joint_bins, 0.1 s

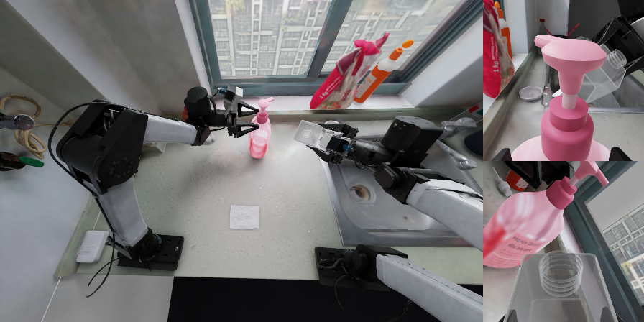R joints -1 72 33 12 -50 -66, 334 -188 143, 59 76 -29, 69 -28 66, 62. L joints -20 122 67 53 67 -1, 405 -6 134, 5 -100 -2, -100 -5 4, 70. Camera 52 5 519, 44 6 -89, 7 -100 -3

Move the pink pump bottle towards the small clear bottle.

134 135 132 137 138 133 139 136 116 125 104 133 141 188
